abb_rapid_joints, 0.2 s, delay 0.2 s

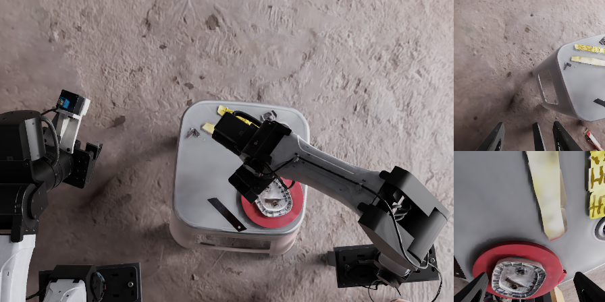R joints 50 107 71 -58 0 9, 206 -69 48, -3 -5 -100, 64 -77 2, 93. L joints -5 61 64 -61 11 17, 257 255 232, 50 -23 -83, -42 -91 0, 53. Camera 60 21 1065, 19 -2 -98, -8 -100 0
T_ROB_R: MoveAbsJ [49.6,107.1,71.3,-57.9,0.4,9.3], vmax, fine, tool0;
T_ROB_R: g_MoveTo 93.2;
T_ROB_L: MoveAbsJ [-5.0,61.2,64.2,-61.4,11.2,16.8], vmax, fine, tool0;
T_ROB_L: g_MoveTo 52.7;

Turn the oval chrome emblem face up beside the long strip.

T_ROB_R: MoveAbsJ [53.5,98.2,62.3,-55.0,0.1,29.8], vmax, fine, tool0;
T_ROB_R: g_MoveTo 93.9;
T_ROB_L: g_MoveTo 53.7;
